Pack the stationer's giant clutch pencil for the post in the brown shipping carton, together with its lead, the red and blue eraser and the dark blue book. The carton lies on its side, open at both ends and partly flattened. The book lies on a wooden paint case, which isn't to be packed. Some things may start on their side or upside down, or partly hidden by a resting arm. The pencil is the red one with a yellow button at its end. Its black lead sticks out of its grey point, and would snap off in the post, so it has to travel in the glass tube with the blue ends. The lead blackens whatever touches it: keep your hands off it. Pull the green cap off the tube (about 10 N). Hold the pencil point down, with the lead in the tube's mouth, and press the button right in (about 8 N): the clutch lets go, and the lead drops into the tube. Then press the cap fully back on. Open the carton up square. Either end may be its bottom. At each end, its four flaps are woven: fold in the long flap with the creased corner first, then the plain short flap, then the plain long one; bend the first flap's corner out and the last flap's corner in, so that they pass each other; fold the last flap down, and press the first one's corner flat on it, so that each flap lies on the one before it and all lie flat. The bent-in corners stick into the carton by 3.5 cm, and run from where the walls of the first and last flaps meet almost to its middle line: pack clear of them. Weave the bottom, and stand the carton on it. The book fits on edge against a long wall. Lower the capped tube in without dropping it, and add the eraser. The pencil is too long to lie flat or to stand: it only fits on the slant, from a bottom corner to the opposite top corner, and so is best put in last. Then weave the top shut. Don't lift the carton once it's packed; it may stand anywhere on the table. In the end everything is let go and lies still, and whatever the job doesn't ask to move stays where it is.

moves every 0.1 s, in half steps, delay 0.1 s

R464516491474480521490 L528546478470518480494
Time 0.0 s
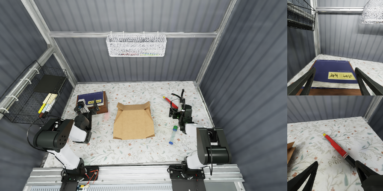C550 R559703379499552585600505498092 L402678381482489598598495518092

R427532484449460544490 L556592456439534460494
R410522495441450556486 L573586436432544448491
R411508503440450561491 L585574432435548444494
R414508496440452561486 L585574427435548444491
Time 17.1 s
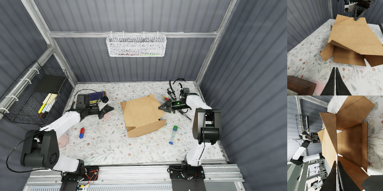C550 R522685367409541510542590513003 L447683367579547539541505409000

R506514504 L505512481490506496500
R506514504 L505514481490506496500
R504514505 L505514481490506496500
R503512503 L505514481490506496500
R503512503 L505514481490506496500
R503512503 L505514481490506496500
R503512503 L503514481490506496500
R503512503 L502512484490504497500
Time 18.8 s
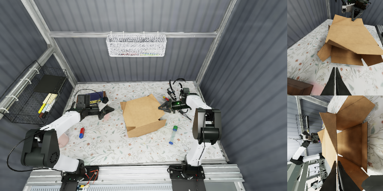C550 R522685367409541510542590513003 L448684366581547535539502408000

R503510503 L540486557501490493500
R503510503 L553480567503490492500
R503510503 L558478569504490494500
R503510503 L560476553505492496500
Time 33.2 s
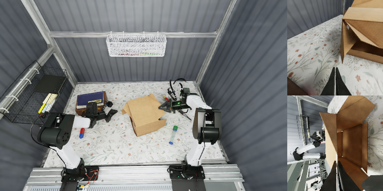C550 R522685368409540510541590513003 L449707377573543553558502418000

R503510501 L493530492493498503500
R503510501 L493530492491498504500
R502510499 L493530492490498502500
R503510501 L493530492492498501500
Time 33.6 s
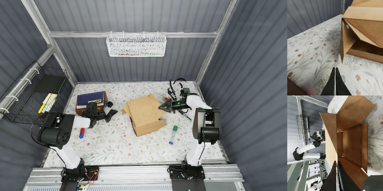C550 R522685368409540510541590513003 L449707377573544552557502418000

R503510501 L492526497494496502500
R503510501 L494526496494496502500
R503510501 L492526497494496502500
R503510501 L492526497494496502500
R503510501 L492526497494496502500
R503510501 L492526497494496502500
R503510501 L492526497494496502500
R504510500 L492526497494496502500
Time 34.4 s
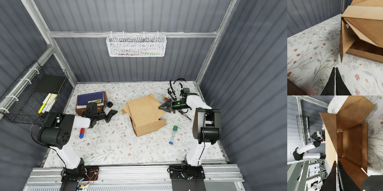C550 R522685368409540510541590513003 L449707376573544552557501418000

R503510501 L492522497494496502500
R503510501 L493516499
R502510499 L494508500
R503510501 L496506500
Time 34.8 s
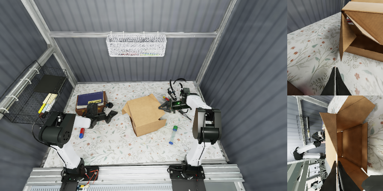C550 R522685368409540510541590513003 L449710376573546551557500418000

R503510501 L496506500
R503510501 L496506500
R504510500 L515510522
R503510501 L538512545497494503500
R503510501 L554506549499496503500
R502510499 L562492546504496500500
R503510501 L549482519506494498500
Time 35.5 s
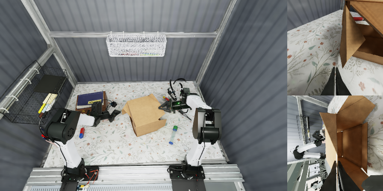C550 R522685368409540510541590513003 L456712380573547550556500417000

R503510501 L538484502505490496500
R503510501 L534482493507488495500
R503510501 L535480486508486493500
R504510500 L542478487509486490500
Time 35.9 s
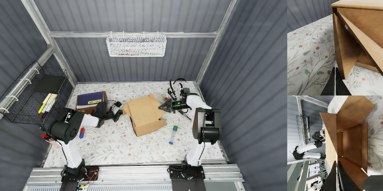C550 R522685368409540510541590513003 L462713378571547552558501419000

R504510500 L545474493510486487500
R502510499 L550480495508490488500
R502510499 L553488494506494489500
R502510499 L550492486503504492500
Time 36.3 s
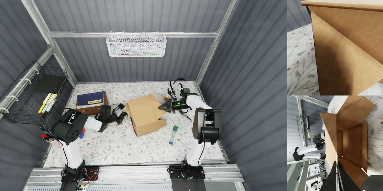C550 R522685368409540510541590513003 L468713376569544557563501422000

R503510501 L540498477500514494500
R502510499 L490494465495516498500
R503510501 L452492450491518499500
R504510500 L424476444487514501500
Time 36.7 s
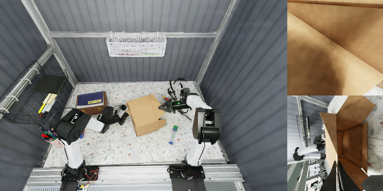C550 R523685368409540510541590513003 L469715371572546552559498419000

R504510500 L409452457487508501500
R503510501 L440418468494510500500
R502510499 L468406470494514500500
R502510499 L491386484502514499500
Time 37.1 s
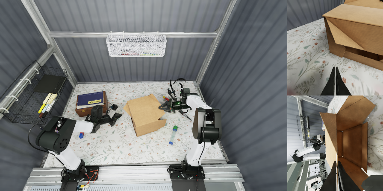C550 R523685368409540510541590513003 L456704368572547551559497419000

R503510501 L500360504512510497500
R502510499 L500396506510508498500
R504510500 L496442500
R504510500 L494488491
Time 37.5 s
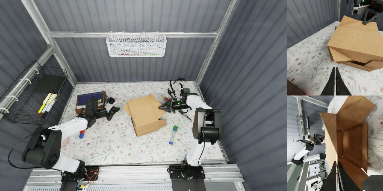C550 R523685368409540510541590513003 L457687370575542551556502417000

R502510499 L496502491494502500500
R502510499 L499492496
R502510499 L499490498
R504510500 L497488499
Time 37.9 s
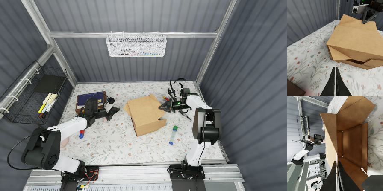C550 R523685368409540510541590513003 L456688369575544549555500417000

R502510499 L497488499
R502510499 L497488499
R502510499 L498488501
R504510500 L498488501
R504510500 L498488501
R503510501 L498488501
R502510499 L498488501
R502510499 L498488501
R503510501 L498488501
R503510501 L498488501
R504510500 L500486500
R504510500 L501486502
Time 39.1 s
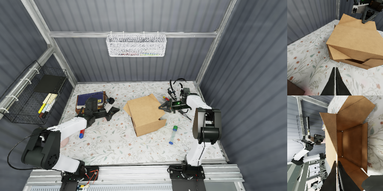C550 R523685368409540510541590513003 L456688368575545548555498416000

R502510499 L501486502
R502510499 L501486504
R502510499 L501486504
R504510500 L500486504
R502510499 L500486504
R502510499 L500486504
R502510499 L531480518508500499500
R504510500 L561476534510500498500
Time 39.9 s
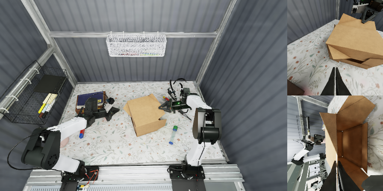C550 R523685368409540510541590513003 L456688368575545548555498416000

R504510500 L568488540512500497500
R503510501 L562512537509498496500
R502510499 L530536531505494496500
R502510499 L512540530506490493500
